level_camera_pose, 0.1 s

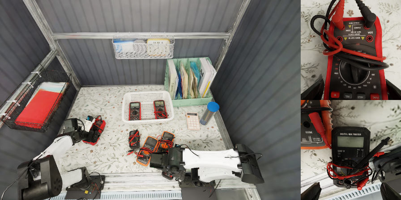R 104 796 165, 5 100 9, 92 -1 -40, 87. L -382 826 389, 17 83 53, 95 -1 -30, 85. Camera 873, 0 78 63, 100 0 0
R526699291505600509592499460087 L404706347517583553595499470085

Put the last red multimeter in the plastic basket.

R526699291504600509592499460087 L404706347517583553595499470083
